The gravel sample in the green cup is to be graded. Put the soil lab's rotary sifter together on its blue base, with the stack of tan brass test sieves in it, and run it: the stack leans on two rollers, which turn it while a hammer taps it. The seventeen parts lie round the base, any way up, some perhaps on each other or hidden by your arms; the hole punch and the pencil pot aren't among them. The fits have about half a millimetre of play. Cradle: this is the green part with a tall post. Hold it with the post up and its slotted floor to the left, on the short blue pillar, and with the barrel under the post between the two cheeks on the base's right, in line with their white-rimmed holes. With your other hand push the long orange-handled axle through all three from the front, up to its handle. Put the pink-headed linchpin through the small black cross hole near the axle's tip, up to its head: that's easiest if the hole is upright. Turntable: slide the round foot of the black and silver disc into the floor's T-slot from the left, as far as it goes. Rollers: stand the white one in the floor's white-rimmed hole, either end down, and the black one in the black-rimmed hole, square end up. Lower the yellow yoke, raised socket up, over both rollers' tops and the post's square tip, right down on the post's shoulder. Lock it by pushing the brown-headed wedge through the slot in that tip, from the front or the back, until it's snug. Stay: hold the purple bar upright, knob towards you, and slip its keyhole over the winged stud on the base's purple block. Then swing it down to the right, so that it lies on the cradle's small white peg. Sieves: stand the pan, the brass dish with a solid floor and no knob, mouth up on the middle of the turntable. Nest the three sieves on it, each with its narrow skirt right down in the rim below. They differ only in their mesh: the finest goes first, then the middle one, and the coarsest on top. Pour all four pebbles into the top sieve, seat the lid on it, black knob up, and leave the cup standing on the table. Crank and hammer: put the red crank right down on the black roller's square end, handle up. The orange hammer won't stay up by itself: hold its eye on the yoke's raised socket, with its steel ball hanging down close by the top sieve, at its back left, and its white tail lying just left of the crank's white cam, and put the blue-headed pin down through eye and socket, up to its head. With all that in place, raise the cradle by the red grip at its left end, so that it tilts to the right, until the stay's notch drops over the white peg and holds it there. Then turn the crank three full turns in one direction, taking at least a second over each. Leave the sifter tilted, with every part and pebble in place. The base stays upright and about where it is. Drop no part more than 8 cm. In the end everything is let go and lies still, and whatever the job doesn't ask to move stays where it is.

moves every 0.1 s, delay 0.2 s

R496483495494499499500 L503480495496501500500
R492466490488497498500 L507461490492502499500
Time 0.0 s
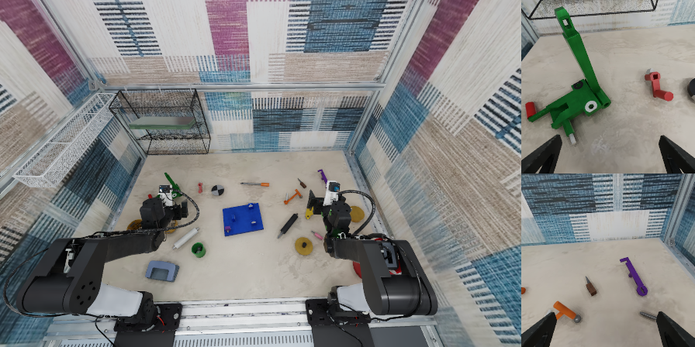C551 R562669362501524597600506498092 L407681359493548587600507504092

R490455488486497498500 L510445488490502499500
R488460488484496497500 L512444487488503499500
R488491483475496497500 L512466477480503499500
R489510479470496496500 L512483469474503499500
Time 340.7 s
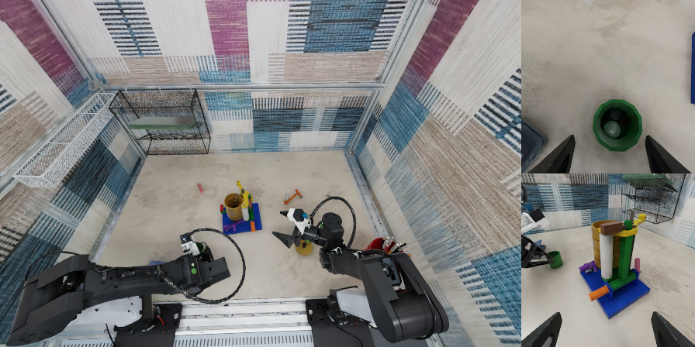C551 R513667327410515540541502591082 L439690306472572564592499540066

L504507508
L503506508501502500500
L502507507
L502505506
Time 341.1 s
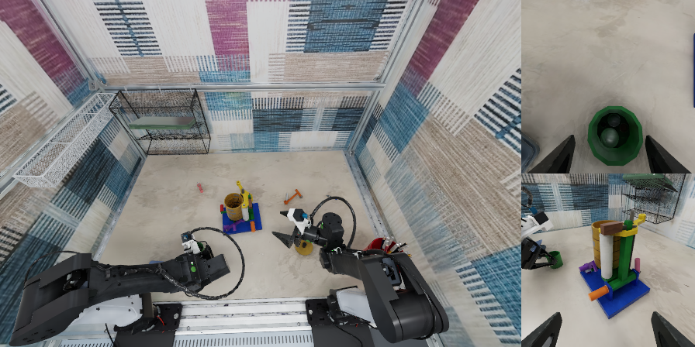C551 R513667327410515540541502591082 L439692308473572564592499540066

L503503505
L505500505
L505500504
L505500503
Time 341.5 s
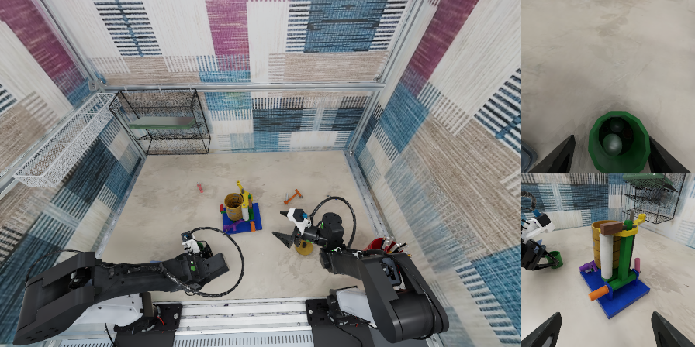C551 R513667327410515540541502591082 L438693309472571564592500540066

L505500503
L504500503
L502500502
hold
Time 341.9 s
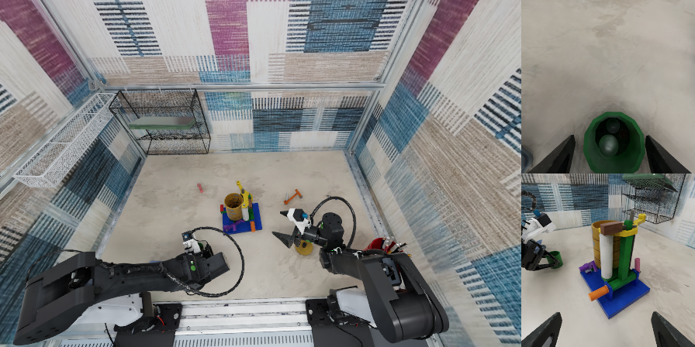C551 R513667327410515540541502591082 L439693309473571565592499539066

hold
hold
L500500500499499500460
L500500500499499500460
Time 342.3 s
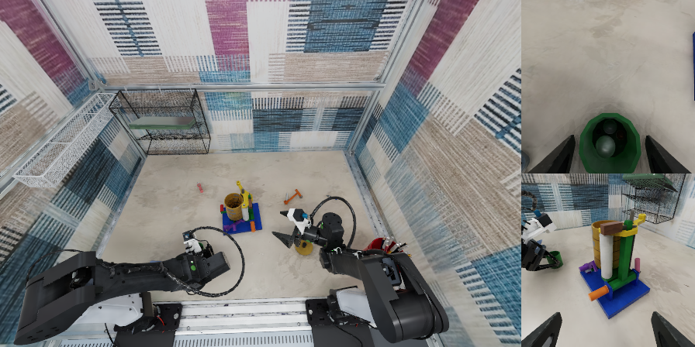C551 R513667327410515540541502591082 L439693310474571565592499538066

L500500500499499500460
L501500499499499500460
L501500499499500500460
L501500499499500500460
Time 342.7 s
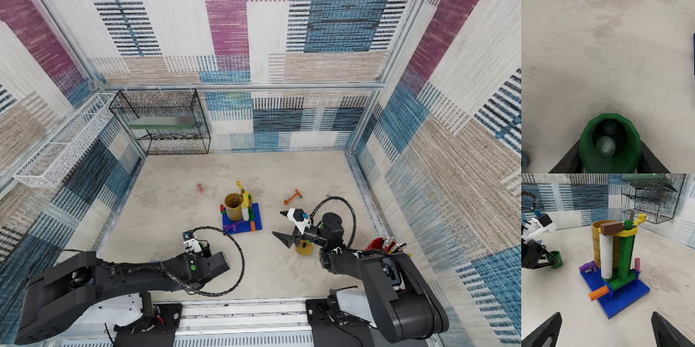C551 R513667327410515540541502591082 L439693310473571565592499539043

hold
hold
hold
hold
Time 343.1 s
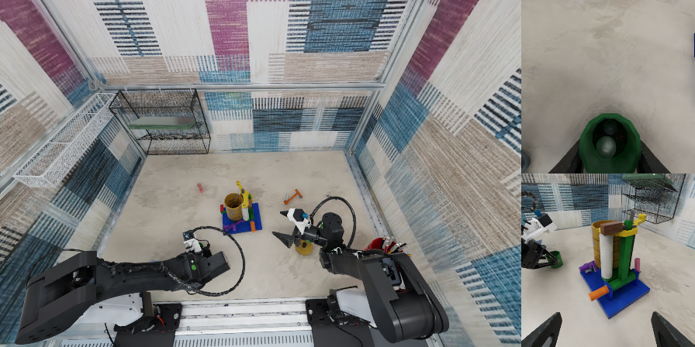C551 R513667327410515540541502591082 L439693310473571565592500539043

hold
hold
hold
hold
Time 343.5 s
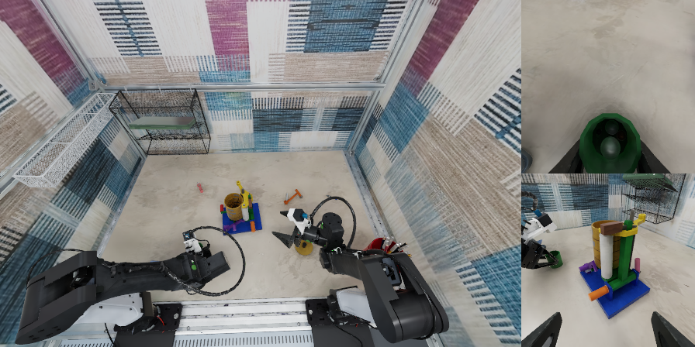C551 R513667327410515540541502591082 L439693310473571565592500539043

hold
hold
hold
R501490498497500499500 L498486498498500501490
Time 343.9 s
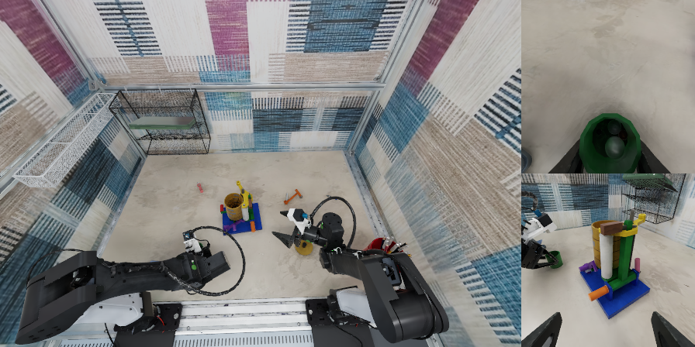C551 R513667327410515540541502591082 L439693310473571565592500539043

R501481497494500499500 L496472496496501502490
R501466498495500499500 L503455501495500500490
R501461500495500499500 L508447505495500498490
R501458501495500499500 L514446510493499498490
R501454501497500499500 L515449511491500498490
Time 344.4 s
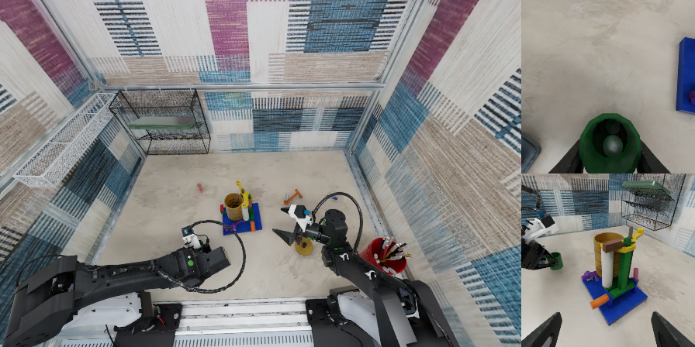C551 R513657327410514541541501591082 L442684310475574563592497539043

R501469500497500499500 L515457511490500498490
R501487499496500499500 L515466509489501499490
R502504498495500499500 L513474506489502500490
R501505499496500499500 L516476508490502499490
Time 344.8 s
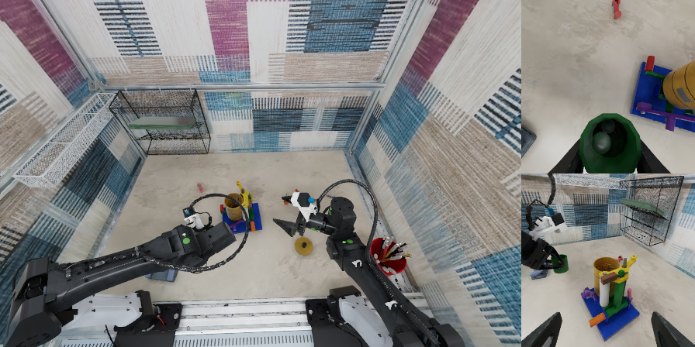C551 R513642328410513541541499591082 L450666316481579559590490542043

R501502500 L518474511492502497490
L520475513493501496490
L522477514493501494490
L524479516493502494490
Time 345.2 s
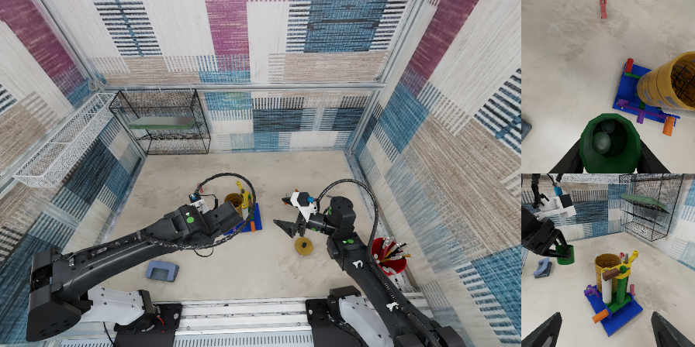C551 R513644327410515540541503591082 L459655321486585552590488543043

R500498500 L524481516493502494490
R500497500 L527484518493502493490
R500497500 L530487519493502492490
R500497500 L527490518494502492490
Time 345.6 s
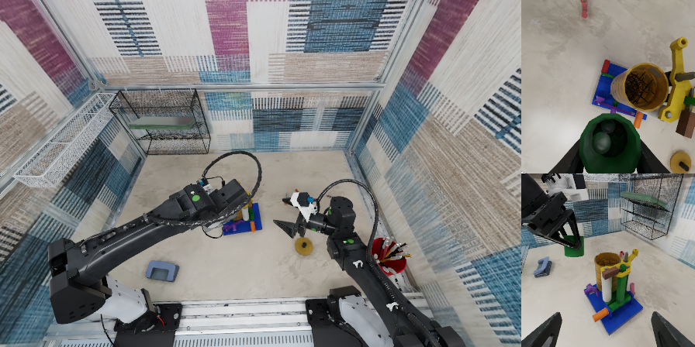C551 R513644327410516541541503591082 L468647328494588547588482544043

R500497500 L526496516494503492490
R500498500 L522499513495503493490
L521501512496503493490
L518501510497503494490
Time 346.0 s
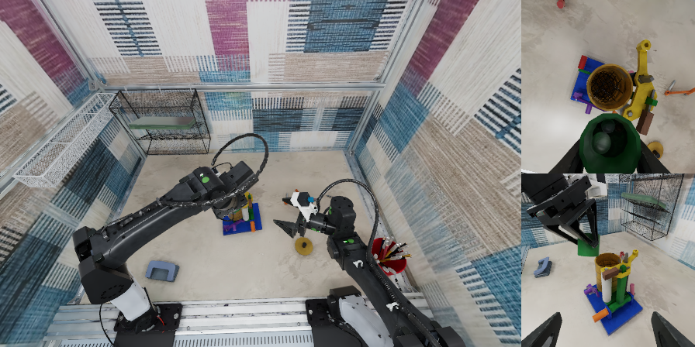C551 R513644327410515540541502591082 L477645333502591541586478545043

L514502509497503494490
L512502509497502493490
L509502508497502493490
L509502507497502492490
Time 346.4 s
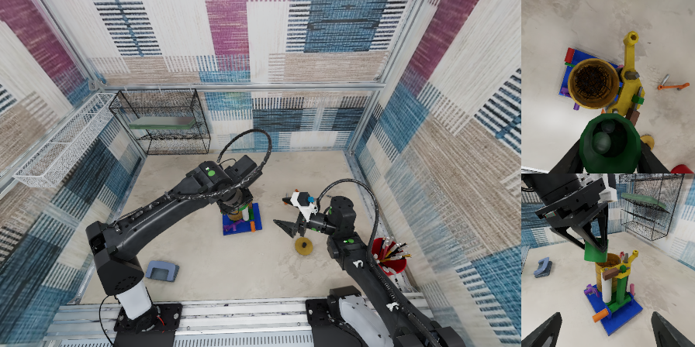C551 R513644327410515540541502591082 L481646335507593537585475546043

L509501506498502492490
L508502506498502492490
L507503505498502492490
L506504504497502492490
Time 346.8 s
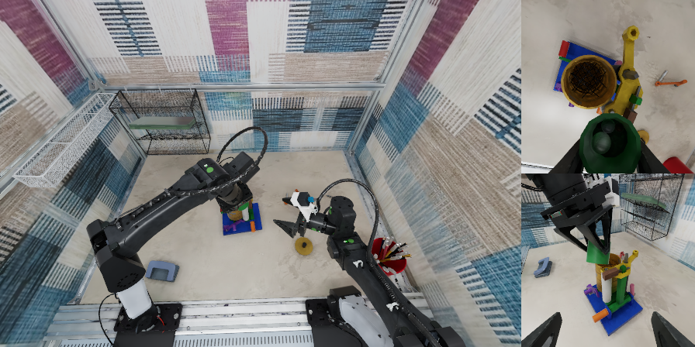C551 R513644327410515540541502591082 L482646336513594532584472547043

L504504503497502492490
L504502503498502492490
L504501503498502492490
L504499502499503491490
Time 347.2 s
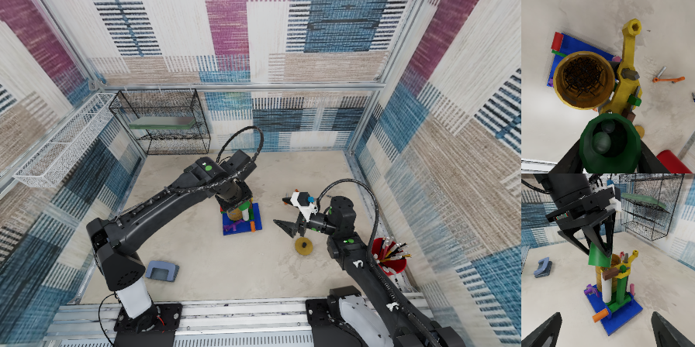C551 R513644327410515540541502591082 L482648336517594528582470549043

L503500502499502492490
L502501502499502492490
L503501502499502494490
L503501502500502496490
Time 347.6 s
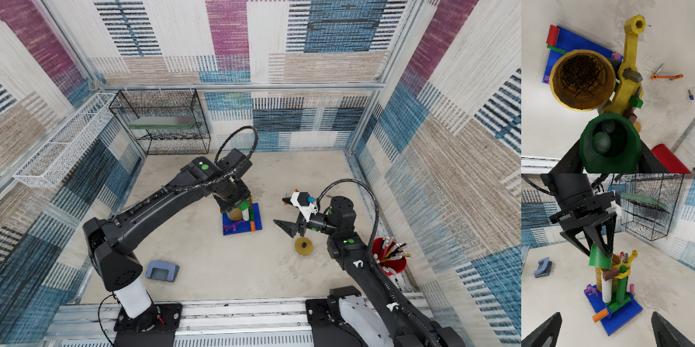C551 R513644327410515540541502591082 L482649337523594525580467550043

L503501501501503497490
L503501501501503498490
L503501502502502498490
L502501502502502498490
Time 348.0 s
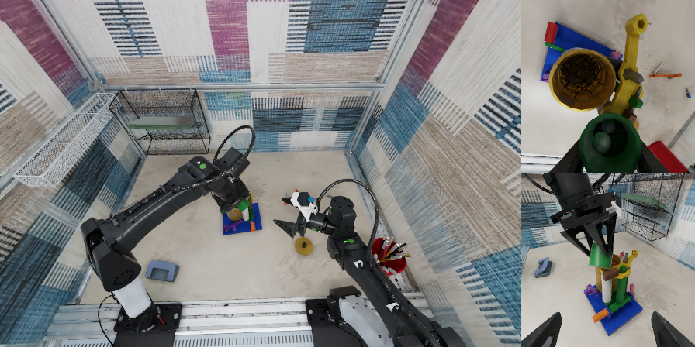C551 R513644327410515540541502591082 L482649337525594524579466551043

L502501502
L503501502
L503501502
L503501502
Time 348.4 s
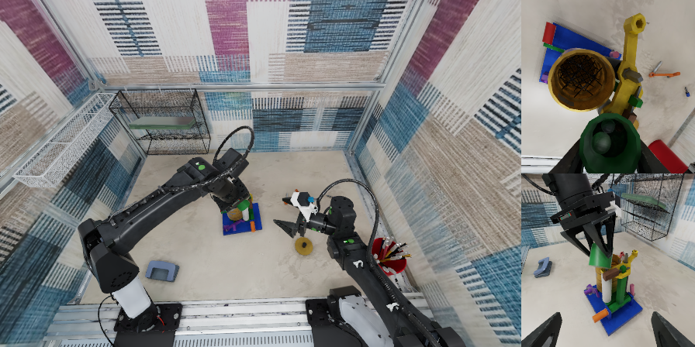C551 R513644327410515540541502591082 L482649337526593524579465550043

L503501502
L503501502
L502500502
L505501501496501493490
L508502500492502486490
L508503500488502482490
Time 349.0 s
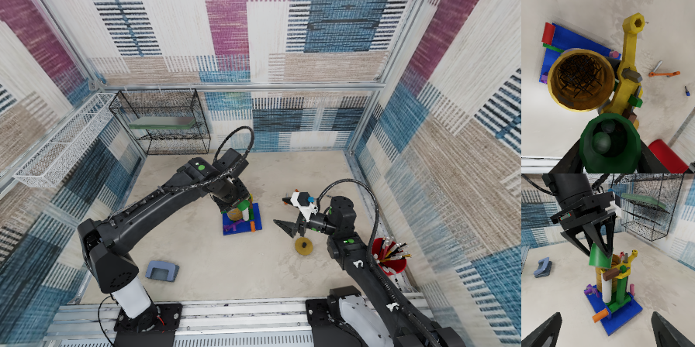C551 R513644327410515540541502591082 L482649337527593524579464549043

L509504500487503480490
L509505499487503480490
L509505499487503480490
L509505500488503482490
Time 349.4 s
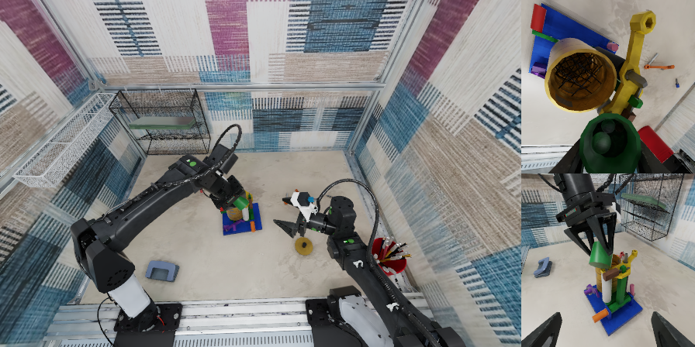C551 R513644327410515540541502591082 L481649337541590515573458554043

L509505500488503483490
L509505499489503484490
L509504500489503485490
L509504500490503485490
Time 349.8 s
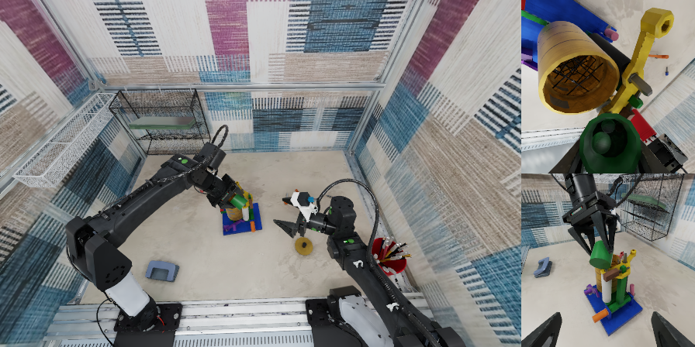C551 R513644327410515540541502591082 L480650338557582505564452560043

L509504499490503485490
L504504499489502487490
L501503498488502488490
L500502498489502489490
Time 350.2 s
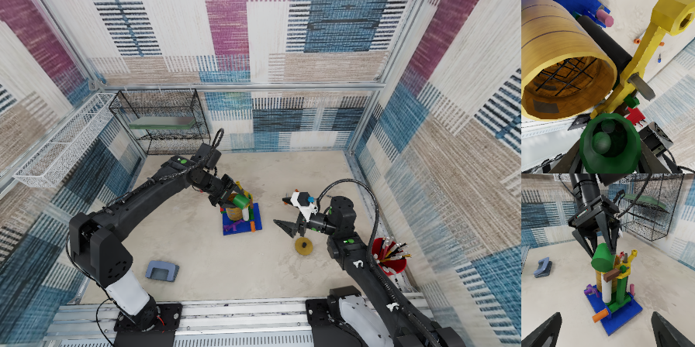C551 R513644327410515540541502591082 L482650339570571496557448564043

L500502497489501489490
L500501497490501490490
L500500497490501491490
L499499497490501491490
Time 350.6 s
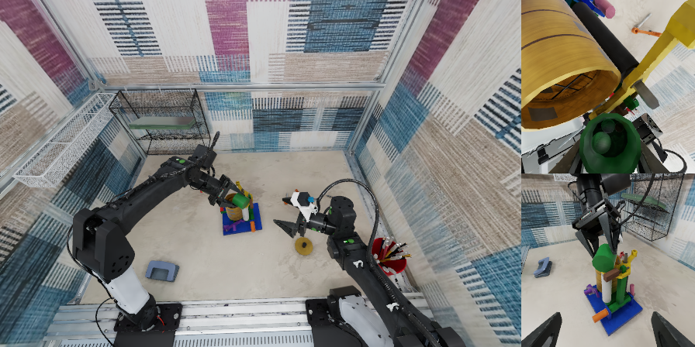C551 R513644327410515540541502591082 L481650339577563491551447567043

L499498497489501491490
L499497497489501490490
L498496496489501490490
L498496496489501489490
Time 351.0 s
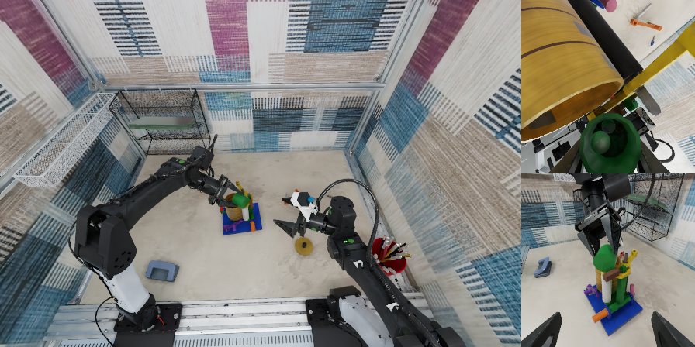C551 R513644327410515540541502591082 L481651340583554486546447571043

L498495496488501489490
L497495496488501490490
L497495496488501490490
L498495495490501493490
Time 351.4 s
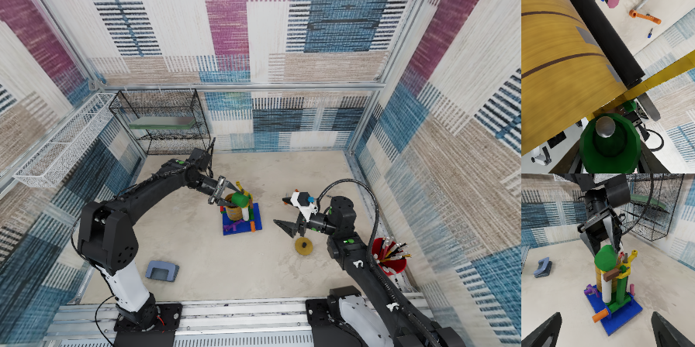C551 R513644327410515540541502591082 L480651341587546483542448574043

L499495494492501495490
L500495493493501497490
L499495494494501498490
L499496494494501498490
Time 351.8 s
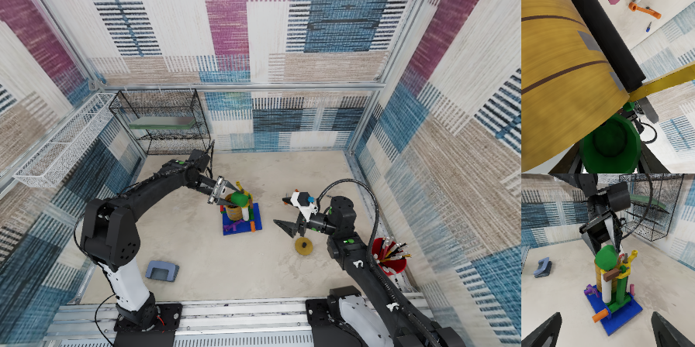C551 R513644327410515540541502591082 L480651341590540481539448576043

L499496494494500499490
L499497495494500499490
L499497496495500500490
L499498497496500500490
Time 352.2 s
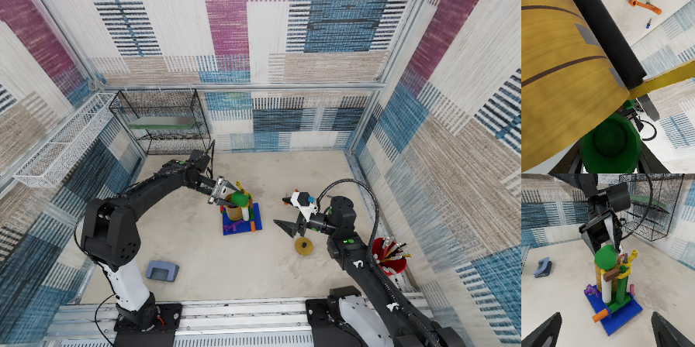C551 R513644327410515540541502591082 L480650341590538480539448576043

hold
L500498501
L500497502
L500498502
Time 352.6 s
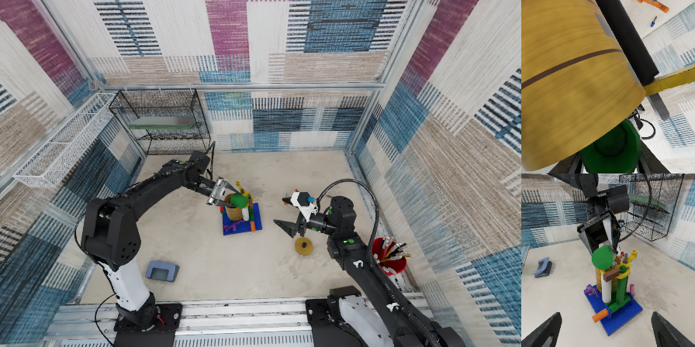C551 R513644327410515540541502591082 L480650339590537478539452579043

L500499502
hold
hold
hold
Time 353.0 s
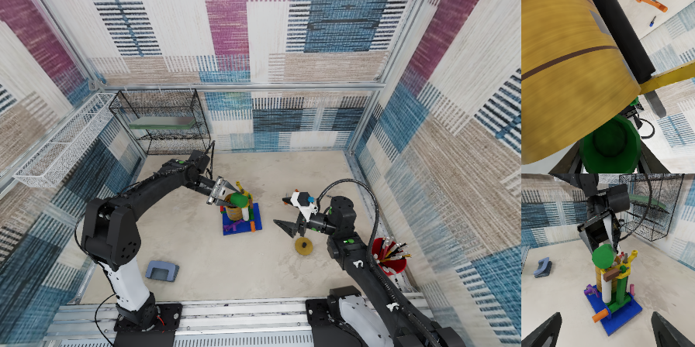C551 R513644327410515540541502591082 L480650340590537478539452579043

hold
hold
hold
hold
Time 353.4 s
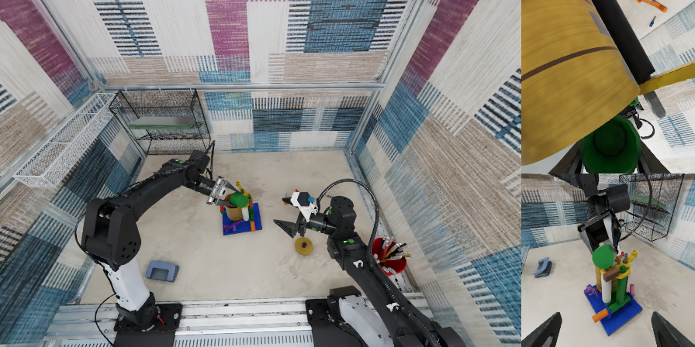C551 R513644327410515540541502591082 L480650340590537478539452579043

hold
hold
hold
hold
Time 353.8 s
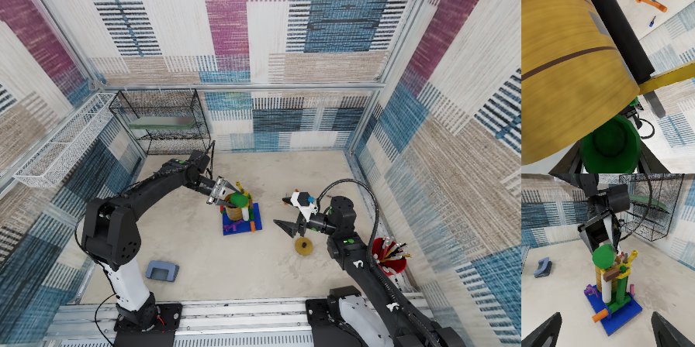C551 R513644327410515540541502591082 L480650340590537478539452579043

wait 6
L500498499503499506490
L500496498506499511490
L500493497508499514490
L499488494510499516490
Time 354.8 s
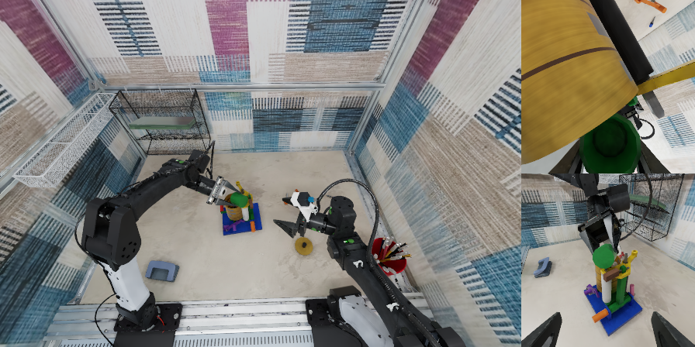C551 R513644327410515540541502591082 L480650340590539479539451578043

L496485490510500517490
L492483488511500517490
L486480486512499519490
L482481484514499520490
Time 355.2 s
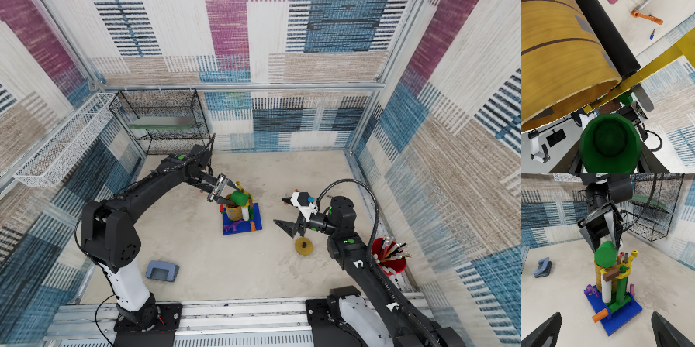C551 R513644327410515540541502591082 L480648341584551483545451574043

L478481482516500522490
L475482482518500524490
L472489482520500525490
L470496482520499526490
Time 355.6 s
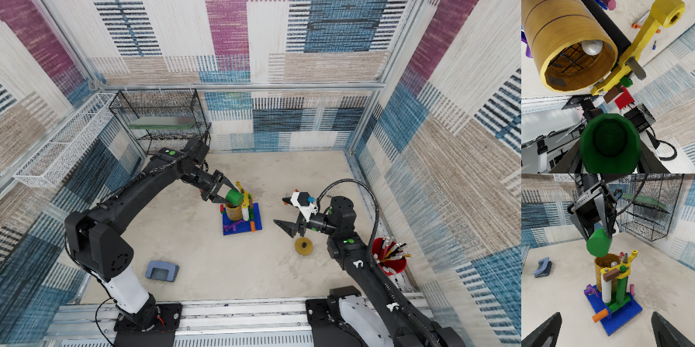C551 R513644327410515540541502591082 L476642338574566490553450568043

L469505483520499527490
L468515484519498527490
L467524486519498528490
L467527489520497527490
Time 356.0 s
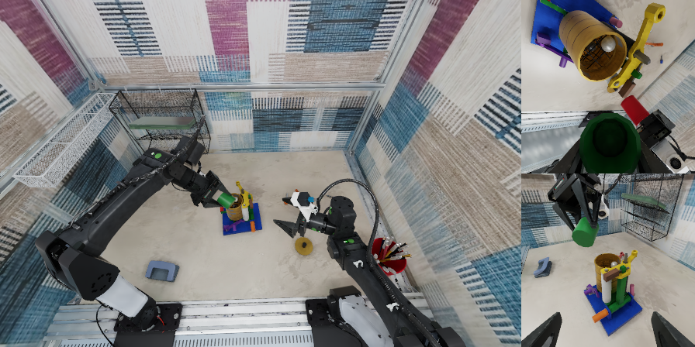C551 R513644327410515540541502591082 L470640332559581503564451559043

L468527492522497526490
L469527494523497526490
L469529496524497525490
L469531498524496525490
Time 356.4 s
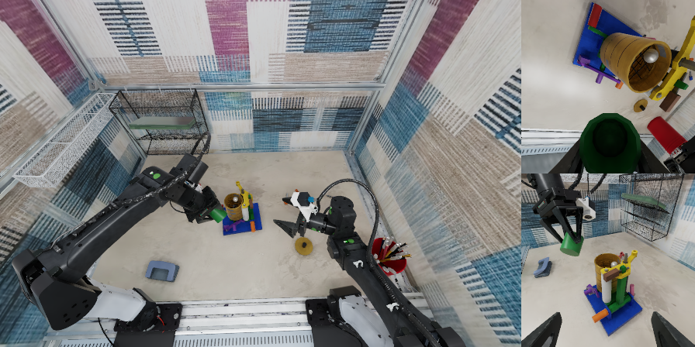C551 R513644327410515540541502591082 L463649324538591514576461552043

L468531499524495524490
L469530500525495523490
L476517505521494517490
L476516504522494516490
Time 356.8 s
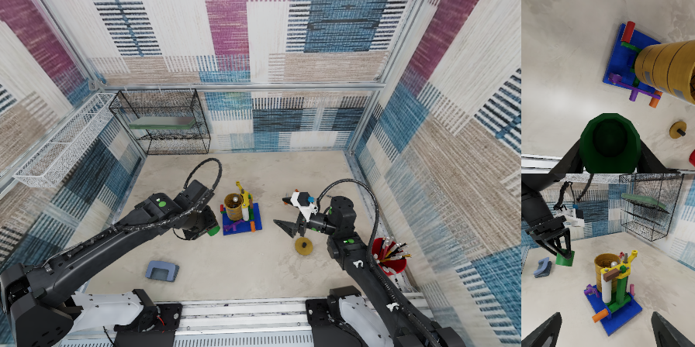C551 R513644327410515540541502591082 L454664318514594530586474543043

L476517503523494517490
L478515501519495515490
L476516499519495516490
L475516499521495517490
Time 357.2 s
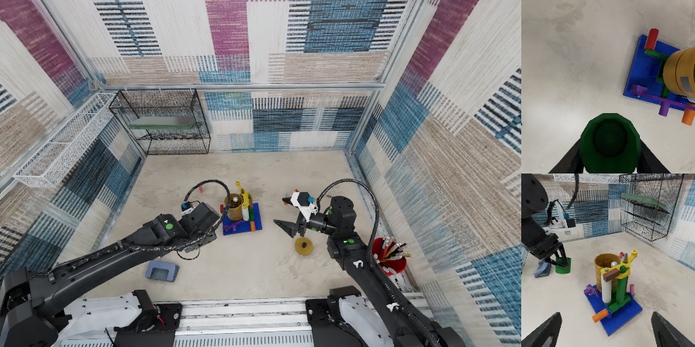C551 R513644327410515540541502591082 L450671315501591541590481540043

L477513498517496514490
L478512498517496514490
L480508501519496513490
L480511498518497514490
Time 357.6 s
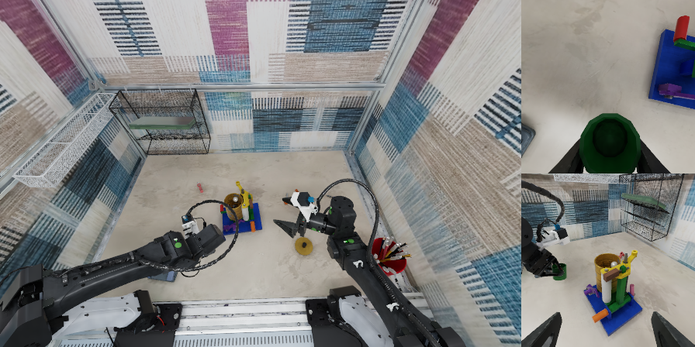C551 R513644327410515540541502591082 L445679312488586550592491538043

L481512500515497512490
L483509504513496509490
L486507505512497507490
L488506504510498506490
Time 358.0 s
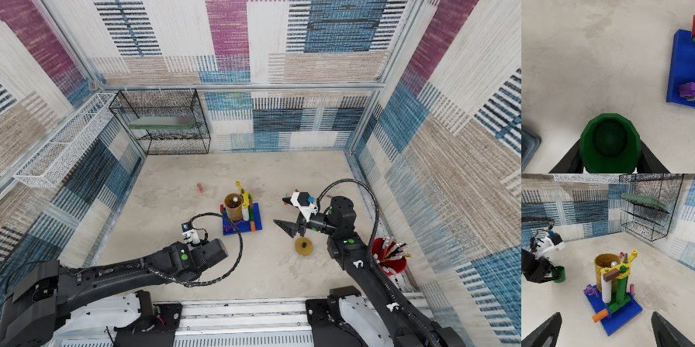C551 R513644327410515540541502591082 L442684309480580557593496537043

L489505503510498506490
L489504503509498505490
L489504503509499505490
L488503503508499506490
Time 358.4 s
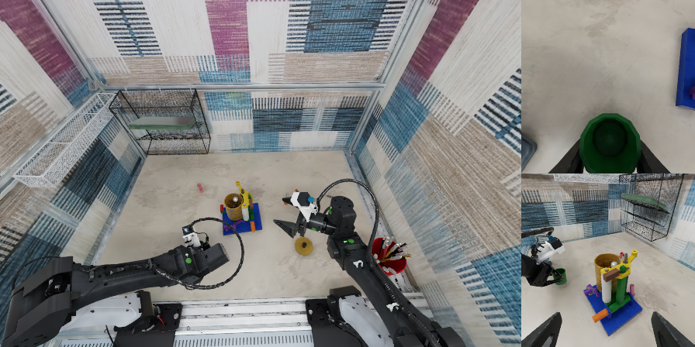C551 R513644327410515540541502591082 L442688309478578559592497538043

L489502503508499506490
L490499503508499505490
L489497503508499505490
L489496503507499504490
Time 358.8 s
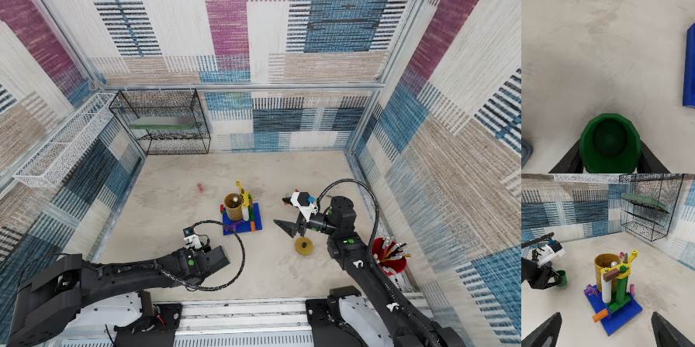C551 R513644327410515540541502591082 L441690309477577560592498538043

L489495503507499505490
L489496502507499505490
L490495502506499504490
L493495503505499503490
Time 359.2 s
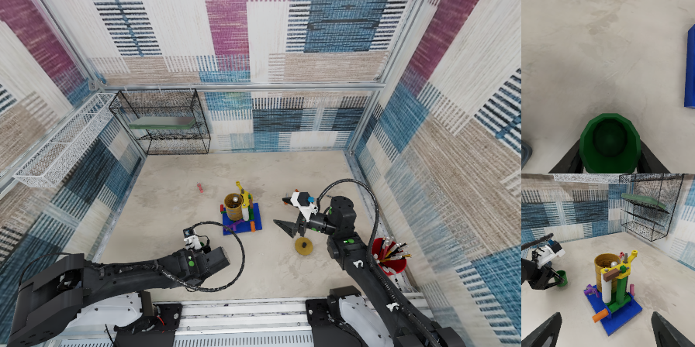C551 R513644327410515540541502591082 L440691309476575561592499538043

L496495503504499502490
L498496502
L499498500
hold
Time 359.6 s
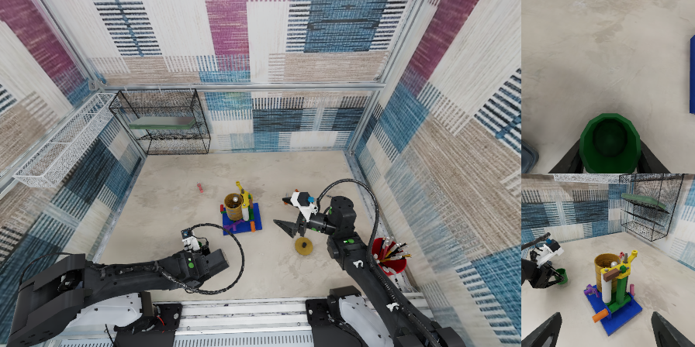C551 R513644327410515540541502591082 L439690310473572564592499539043

hold
hold
hold
hold
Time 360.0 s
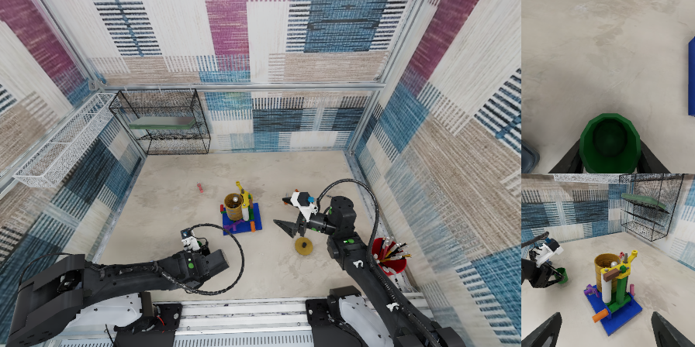C551 R513644327410515540541502591082 L438689310473571565592499539043

hold
L501503500
L502506500499500499490
L502508500
L502511500
L502512500
L501513499
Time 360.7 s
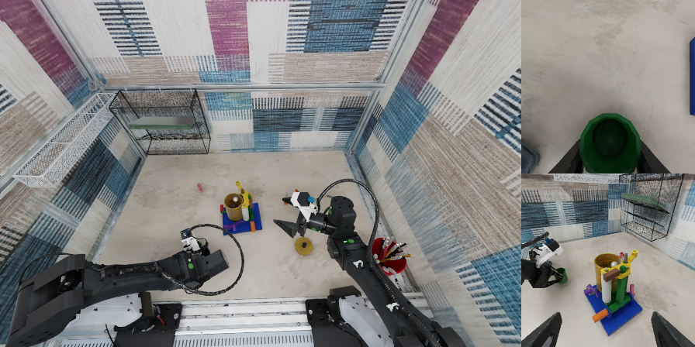C551 R513644327410515540541502591082 L438690310473571565592499539044

L502510500
L503507500
L503505501
L503505500
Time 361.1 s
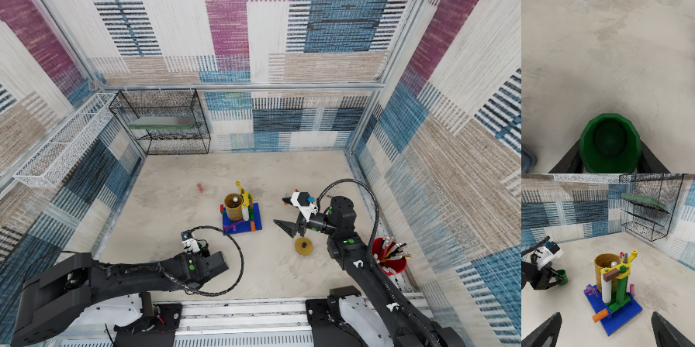C551 R513644327410515540541502591082 L438692310473571565592499539044

L502505500
L502505500
L501504500
L501503499
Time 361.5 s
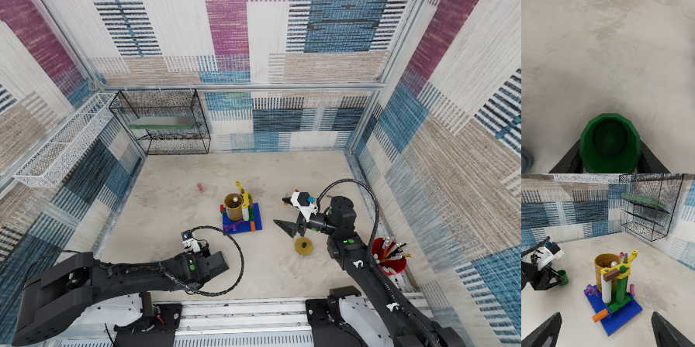C551 R513644327410515540541502591082 L438693310473571565592499539044

L501502499
hold
hold
hold
